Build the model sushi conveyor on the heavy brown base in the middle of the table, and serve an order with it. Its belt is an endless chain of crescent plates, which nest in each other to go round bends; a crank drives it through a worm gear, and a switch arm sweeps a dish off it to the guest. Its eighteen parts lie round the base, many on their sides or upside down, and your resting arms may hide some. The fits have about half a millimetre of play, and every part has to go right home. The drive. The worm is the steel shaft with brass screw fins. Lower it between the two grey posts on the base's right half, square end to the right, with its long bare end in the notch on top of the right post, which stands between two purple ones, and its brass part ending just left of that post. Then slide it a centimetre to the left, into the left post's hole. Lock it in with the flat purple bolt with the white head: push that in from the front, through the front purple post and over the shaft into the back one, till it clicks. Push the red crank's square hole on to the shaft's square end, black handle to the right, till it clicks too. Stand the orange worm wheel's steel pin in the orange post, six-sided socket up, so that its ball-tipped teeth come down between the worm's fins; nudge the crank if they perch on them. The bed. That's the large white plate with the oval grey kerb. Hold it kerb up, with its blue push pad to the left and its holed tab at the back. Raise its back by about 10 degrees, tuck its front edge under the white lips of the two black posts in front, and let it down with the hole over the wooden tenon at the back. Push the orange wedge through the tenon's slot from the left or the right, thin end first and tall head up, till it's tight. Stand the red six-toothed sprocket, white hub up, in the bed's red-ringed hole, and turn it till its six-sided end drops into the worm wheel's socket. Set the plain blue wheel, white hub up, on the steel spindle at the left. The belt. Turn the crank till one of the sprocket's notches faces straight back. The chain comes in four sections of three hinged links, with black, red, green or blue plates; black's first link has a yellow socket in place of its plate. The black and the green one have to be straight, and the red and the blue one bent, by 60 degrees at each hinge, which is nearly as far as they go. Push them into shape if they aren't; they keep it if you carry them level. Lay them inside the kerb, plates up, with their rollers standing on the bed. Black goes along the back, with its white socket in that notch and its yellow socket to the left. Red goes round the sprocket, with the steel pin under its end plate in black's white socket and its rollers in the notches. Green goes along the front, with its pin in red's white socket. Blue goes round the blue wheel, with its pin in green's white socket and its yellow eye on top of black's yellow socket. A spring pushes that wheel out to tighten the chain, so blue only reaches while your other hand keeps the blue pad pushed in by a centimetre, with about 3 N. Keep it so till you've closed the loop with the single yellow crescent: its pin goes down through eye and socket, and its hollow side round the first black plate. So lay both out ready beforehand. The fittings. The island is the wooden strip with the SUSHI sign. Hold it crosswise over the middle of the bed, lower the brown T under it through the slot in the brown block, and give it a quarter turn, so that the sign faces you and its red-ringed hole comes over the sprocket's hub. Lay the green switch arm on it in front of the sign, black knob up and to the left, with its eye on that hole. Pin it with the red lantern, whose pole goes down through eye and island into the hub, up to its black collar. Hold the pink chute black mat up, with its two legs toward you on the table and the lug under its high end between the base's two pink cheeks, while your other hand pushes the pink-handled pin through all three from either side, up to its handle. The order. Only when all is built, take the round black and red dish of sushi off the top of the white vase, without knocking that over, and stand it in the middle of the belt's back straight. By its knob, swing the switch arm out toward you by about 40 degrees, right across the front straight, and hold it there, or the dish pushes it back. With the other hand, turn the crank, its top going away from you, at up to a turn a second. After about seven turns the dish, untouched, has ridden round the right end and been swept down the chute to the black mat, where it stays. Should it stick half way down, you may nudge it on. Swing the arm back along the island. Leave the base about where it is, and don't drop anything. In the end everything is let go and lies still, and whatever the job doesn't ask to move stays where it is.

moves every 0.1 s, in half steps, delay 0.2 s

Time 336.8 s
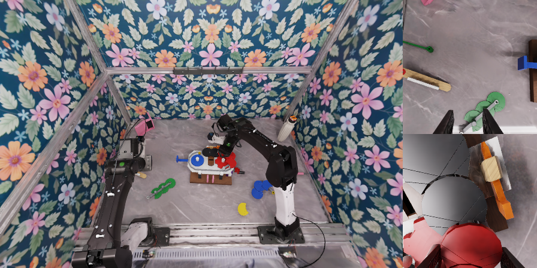C550 R530690382484598508545500589059 L435666355499581558600501501031

R502506498
R502506498
R502506498
R502506498
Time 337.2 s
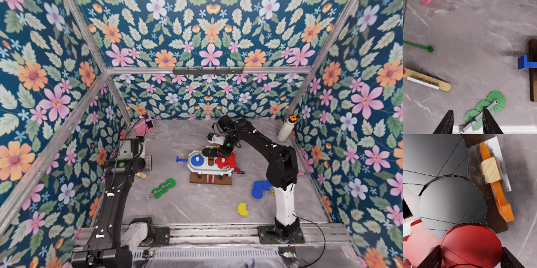C550 R530690382484598508545500589059 L435666354499582558600501501031

R502506498
R502506498
R502506498
R502506498
R500504496
R500504498
R502506498
R502506498
R502504498
R500502496
R498500496500500500500
R498500496500500500514
R498500496500500500511
R500500496500502500507
R501500494
R501500494
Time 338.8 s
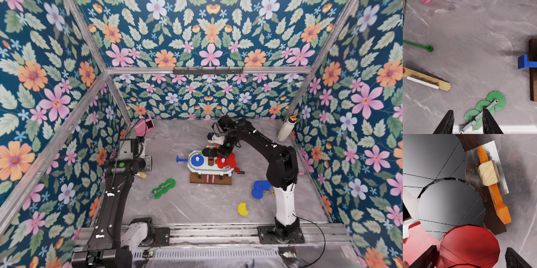C550 R529690382483598510545499589070 L435666354499582558600501501031

R501500494
R501500494
R501500494
R501500494
R501500494
R501500494
R501500494
R501500494
R501500494
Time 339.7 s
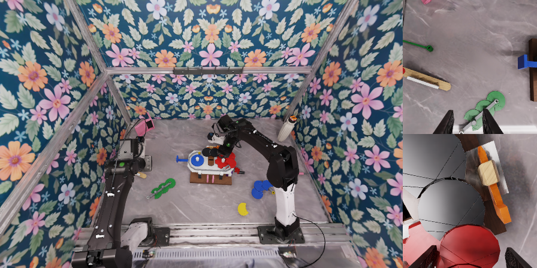C550 R529690382483598510545499589070 L435666354499582558600501501031

R500500496
R500500496
R500500496
R500500496
R500500496
R503490494 L503516492502512498500
R505478494 L508534483504526498500
R505464492 L515556471508548497500
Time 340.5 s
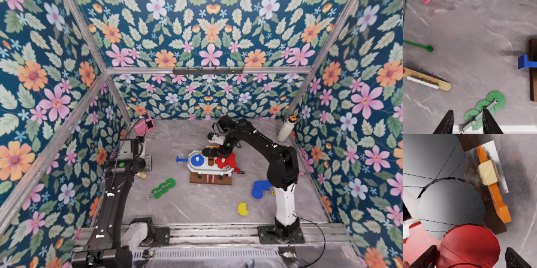C550 R529690382483598510546499589070 L434667354499582557600501500031

R507452493 L523562470515566496500
R506440497 L530568469521580496500
R504432502 L537568470525592495500
R503434506 L541564472527594495500
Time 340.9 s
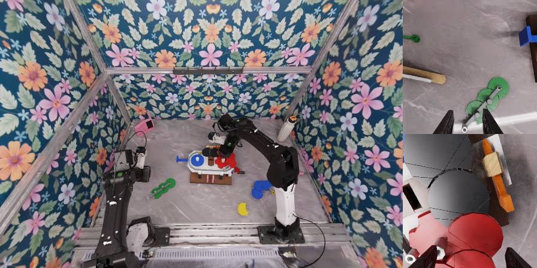C550 R531686380485599506546501589070 L434680346514582555598497480031

R504446504 L543558473529594495500
R490468503505498511500 L541550476529588495500
R474484503506500521500 L537546476527580495500
R456494499508500533500 L538540486523564494500
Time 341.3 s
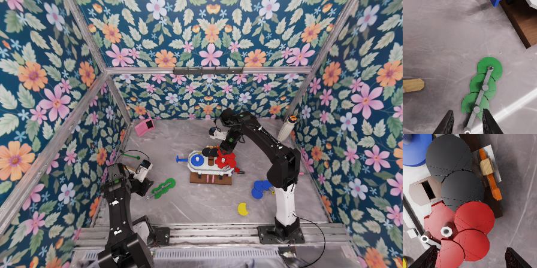C550 R531677379484598508546501589070 L437693339537578550583496444031

R442492498513502544500 L541538494521548494500
R426488494518504554500 L536526506517530496500
R412480494523504563500 L529518513513518495500
R407476490525504567505 L521506514509510495500
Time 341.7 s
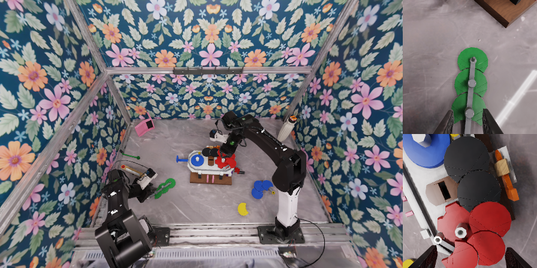C550 R528679373472596506546508588070 L441701337550574544567499426031

R405472490526504571505 L515500510507506495500
R409470484526506571500 L513498505503504492500
R411464482528506573500 L514496504501504492500
R418458477528506573500 L516496502499504490500
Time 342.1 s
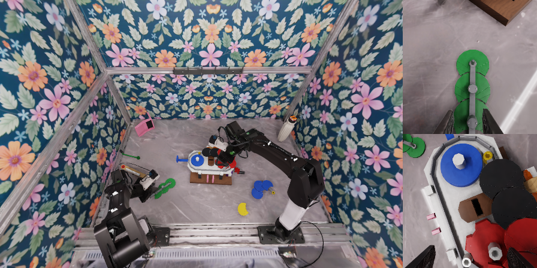C550 R520682364449585512546516588074 L441702338550574546564504423031

R422452475528506573500 L516496500499504490500
R430446474528506571500 L516496500499504490500
R437442471527506569500 L516496500499504492500
R447438468527506567500 L516496500499504492500
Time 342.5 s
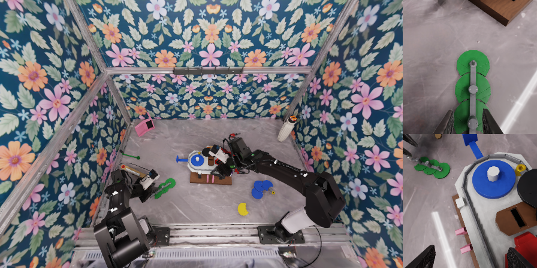C550 R513684352429568518543523587074 L441702338551573545564503423031

R454436465527506567500 L514496498499502492500
R462434462527508567500 L514496498499502492500
R468430460527508567500 L514496498499502492500
R477428469525510563500 L514496500499502492500
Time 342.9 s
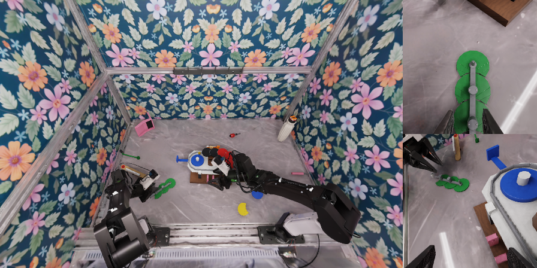C550 R510685340415549521538529588074 L442702338551573545564503423031

R484422476526512559500 L514496498499502492500
R489420487524512555500 L514496498499502492500
R495422489523512549500 L514496498499502492500
R496428500522512543500 L514496498499502492500
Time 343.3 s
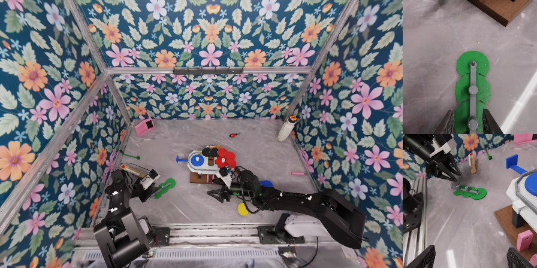C550 R509685330408531523533533589074 L441702339551573545564504423031

R498434502520510536500 L514496498499502492500
R497438510517510530500 L512498499499502492500
R496448516514508524500 L510498499499502494500
R494454517512508519500 L506500499
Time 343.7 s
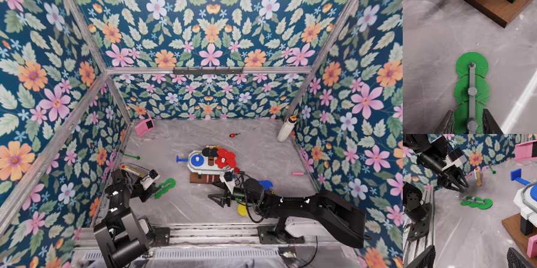C550 R509681327405519526531533589074 L442702339552572545563503423031

R496462516510506515500 L504500498
R496468516511506513500 L504502498
R496470514509506513500
R496470514509506513500
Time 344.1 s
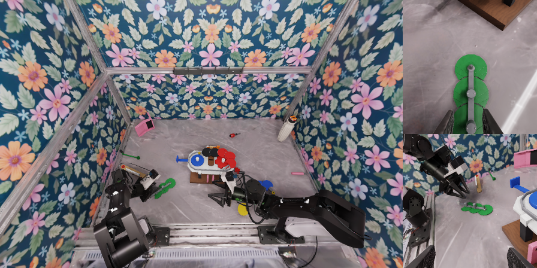C550 R509679327405516527531532589074 L443702339553572546563503422031

R496472514509506511500
R496472514509506511500
R497474512509504511500
R497472512509504511500
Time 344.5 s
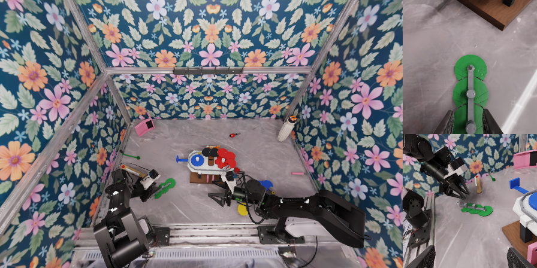C550 R509679327405515528531532589074 L443702339553572545563503422031

R497474512509504511500
R497474512509504511500
R497474512509504511500
R497472512509504511500
R497474512509504511500
R497476512507504511500
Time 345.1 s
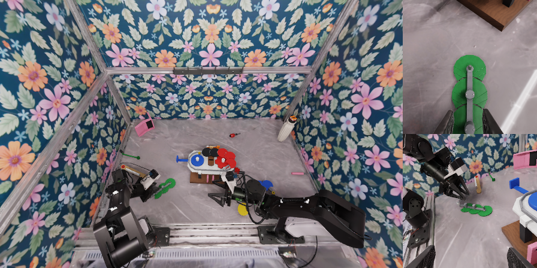C550 R509679327405515528531532589074 L443702339554571545563502422031

R497478512507504509500
R497480512507504509500
R497480512507504509500
R497480512507504509500
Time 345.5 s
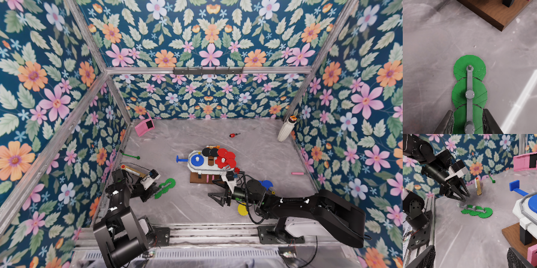C550 R509678327405514528531532590074 L443702339554571545563502422031

R497480510507504509500
R499480510507504509500
R499480510505504509500
R499480510505504507500
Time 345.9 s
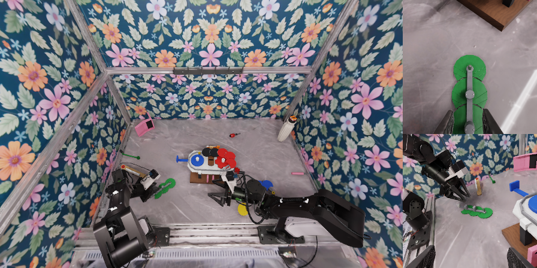C550 R509678328405513528531532590074 L443702339554571545563502422031

R499480510505504507500
R499480510505504507500
R499480510507504509500
R497480510507504509500
R497480510507504509500
R499484510505504507500
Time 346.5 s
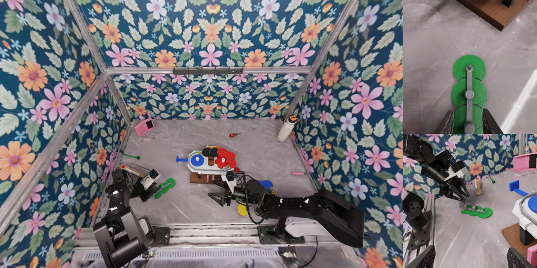C550 R509678328405513528531532590074 L443702339554571545563501422031

R499486508504504504500
R497488508504502504500
R497488508504502504500
R497488508504502504500 L504516504
R497488508504502504500 L509532507
R497486508504502504500 L513546511502500498500
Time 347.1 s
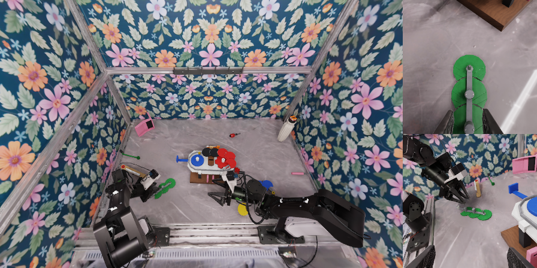C550 R509677328405512529531531590074 L443702338554572544563501422031

R497486508504502504500 L508548521
R497488508504502504500 L505538531510496503500
R497488508504502504500 L504526537512496503500
R497486508504502504500 L500516540511496505500
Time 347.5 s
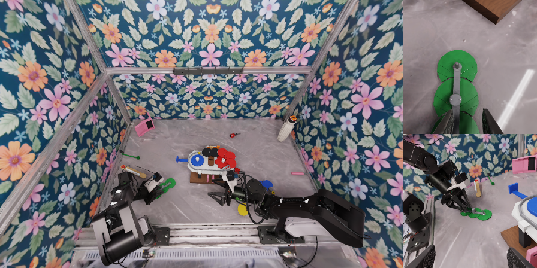C550 R509677328405512529531531590074 L448711337557571540562495421031

R497488508504502504500 L499518532507494507500
R497488508504502504500 L495512524505494507500
R497486508504502504500 L490506521507494509500
R497488506504502504500 L484502518505494509500
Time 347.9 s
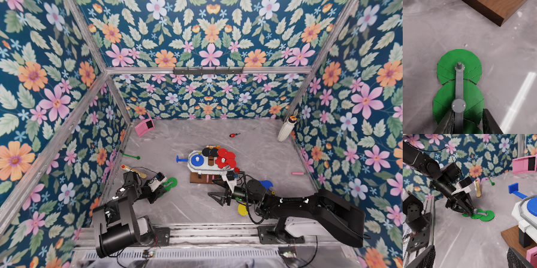C550 R509677328405512529531531590074 L450713340558570542561496421031

R497488508504502504500 L484502514505496509500
R497488508504502504500 L487504511503498508500
R497486508504502504500 L487504511503498508500
R497486508504502504500 L487504511503498508500
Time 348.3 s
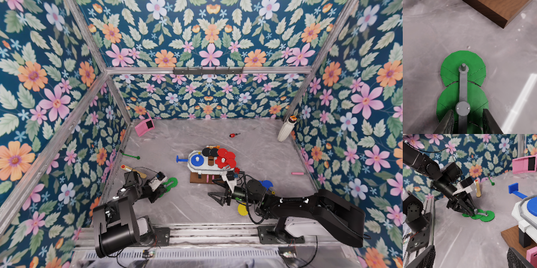C550 R509677328405512529531531590074 L450713341558569543562497422031

R497488506504502504500 L487502513505498509500
R497488506504502504500 L487502513505498509500
R497488508504502504500 L489500511505498507500
R497488508504502504500 L489500509503498506500
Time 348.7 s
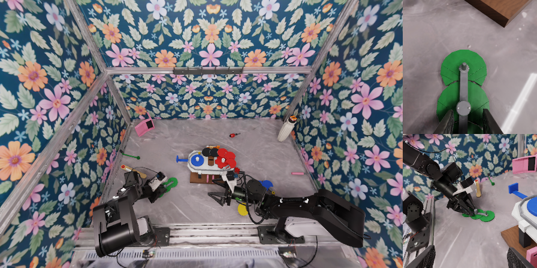C550 R509677328405512529531531590074 L450714341557570543562497422031

R497488506504502504500 L491500507503498506500
R497488508504502504500 L491500507504498504500
R497488508504502504500 L491500507504498504500
R497486506504502504500 L491500507504498504500
R497486508504502504500 L491500507
R497488508504502504500 L491500507
R497486508504502504500 L491500507
R497486508504502504500 L493500507
R497488508504502504500 L493500507
R497488508504502504500 L493500505
R497486506504502504500 L493502505
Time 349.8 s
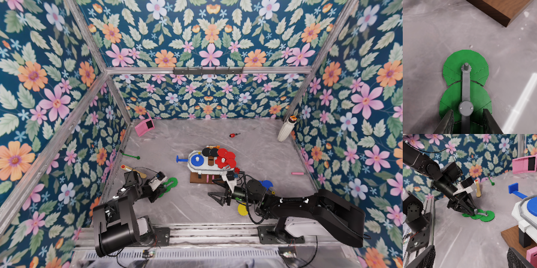C550 R509677328405512529531531590074 L449714341557570544562498422031

R497486508504502504500 L493502505
R497488508504502504500 L493502505
R497488506504502504500 L494502503
R497486508504502504500 L496500504
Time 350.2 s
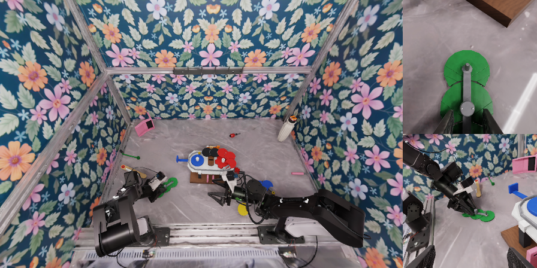C550 R509677328405512529531531590074 L449714342557570544562499422031

R497486508504502504500 L496500504
R497488506504502504500 L496500504
R497486508504502504500 L494500503
R497486508504502504500 L494500503
R497488508504502504500 L494500503
R497486508504502504500 L494500503
R497486508504502504500 L494500503
R497488506504502504500 L496500504
R497486508504502504500 L496500504
R497488508504502504500 L496500504
R497488508504502504500 L496500504
R497486508504502504500 L496500504
R497488508504502504500 L496500504
R497488508504502504500 L496500504
R497488506504502504500 L496500504
R497488506504502504500 L496500504
R497488506504502504500
R497486508504502504500
R497486508504502504500
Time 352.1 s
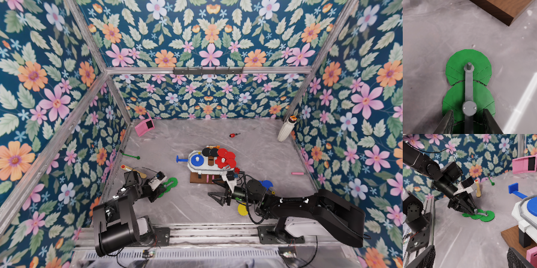C550 R509677328405512529531531590074 L449714342556570545563500422031

R497488508504502504500
R497488506504502504500 L500500500500500502468
R497486506504502504500 L500500500500500500468
R497488506504502504500 L500500500500500500488
R497488506504502504500 L498498500500500500488
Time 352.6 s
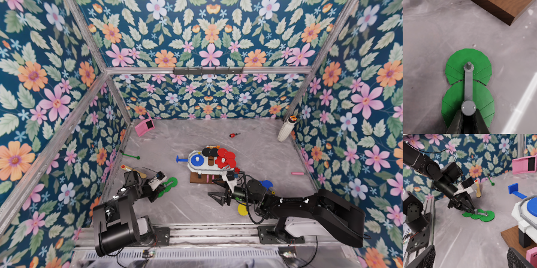C550 R509677328405512529531531590074 L449714342555570545563500422012

R497488506504502504500 L500498500500500500488
R497488506504502504500
R497488506
R497490506
R498492504
R498492504
R498494504
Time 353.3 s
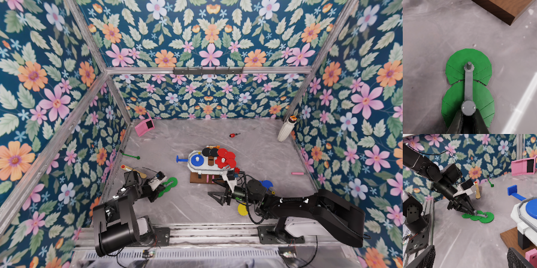C550 R509676328405511530532531590074 L449714342555570545563500422012

R498494504
R498494504
R498494502
R498494502
R498494502
R498494502
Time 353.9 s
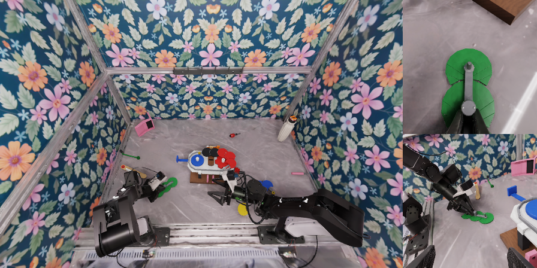C550 R509676329405510530532531590074 L449714342555571545563500422012

R498494502
R498494502
R498494502
R498494502
R498494502 L500496500500500500515
R498494502 L500494500500500500515
R498494502 L502492502500500500513
R498494502 L503492506
R498494502 L507494511
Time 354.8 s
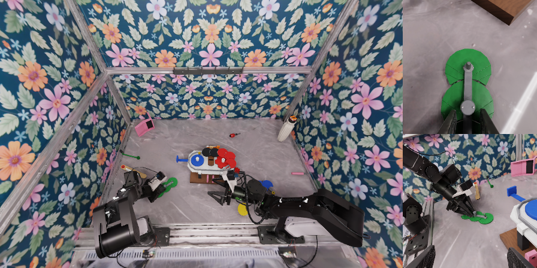C550 R509676329405510530532531590074 L449713342555571545563500422026

R498494502 L511496513
R498496502 L511498513498498502500
R498496502 L506498517
L500500516502496504500
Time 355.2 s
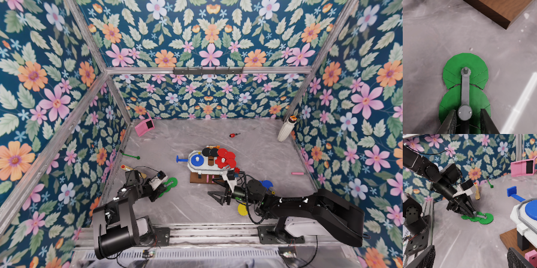C550 R509676329405510530532531590074 L451713342556571543562498422026

R498496502 L494502515504496504500
L493502513504496504500
L495502511
L495502510
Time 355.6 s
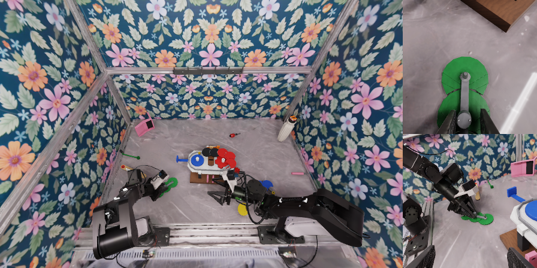C550 R509676329405510530532531590074 L452713343556571543563498422026

L495502508
L495502508
L495502506
L495502508
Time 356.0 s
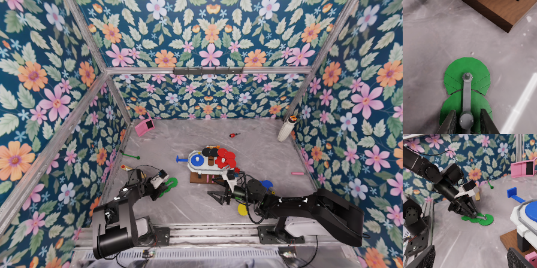C550 R508676329405510530532531590074 L451713343555571544563499422026

L495502506
L495502506
L495502508
L495502506
L495502506
L495502508
L495502508502500504473
L495502506502500504473
L495502506502500504487
L495502506502498502487
L495502506502498502487
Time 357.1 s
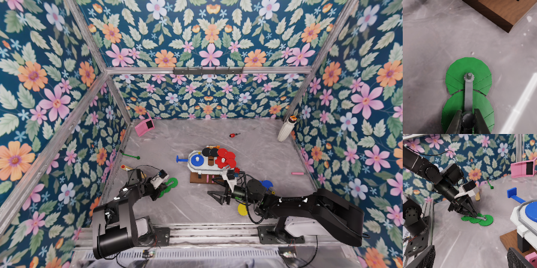C550 R508676329405510530532531590074 L451713343555571544563499422014

L495502506
L495502506
L497502506
L497502506
L498502504
L498502504
L500504502
hold
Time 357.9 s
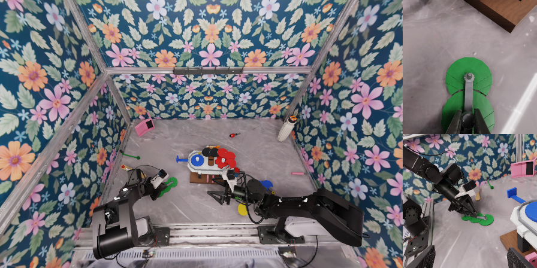C550 R508676329405510530532531590074 L451713344554571544564500423013

hold
hold
hold
hold
L500504498
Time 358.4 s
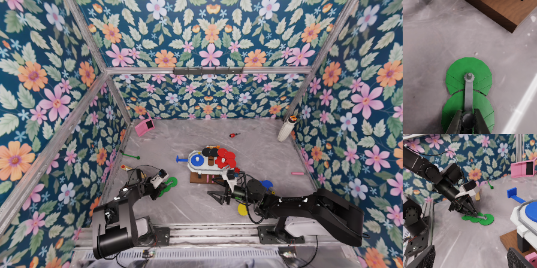C550 R508676329405510530532531590074 L451713344554571545564501423013

L500504496
L500504496
L500504496
L500482496
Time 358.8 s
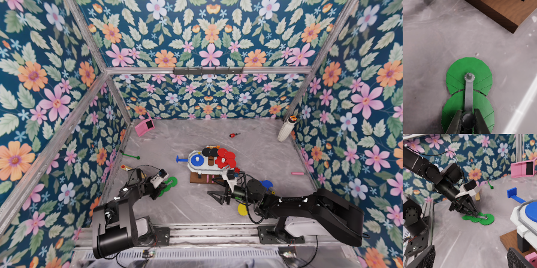C550 R508676329405510530532531590074 L451713345554571545564501423013

L500462496
L500428498496498500490
L502402502496496502490
L510414497485482506490
L522440484473468511490
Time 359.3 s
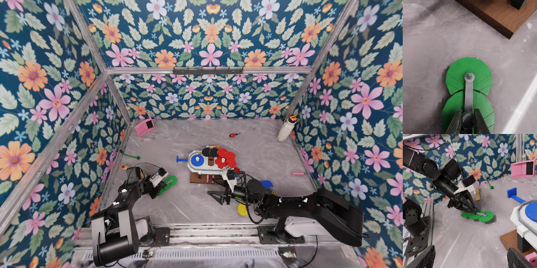C550 R508676329405510530532531590074 L450704346553571547564503423013

L523474474462456516490
L512488479460446520490
L501492490459436522490
L496488496461430524490
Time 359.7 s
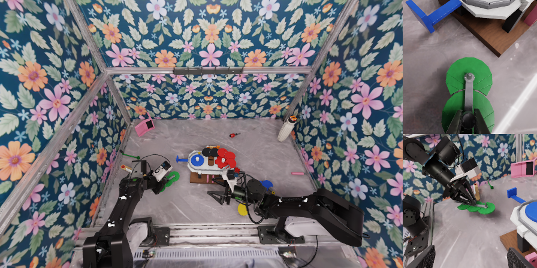C550 R508676329405510530532531590074 L457696344543579543571500429013

L498484500457424527490
L498484498453418529490
L499482494447412526490
L497482488443408526490
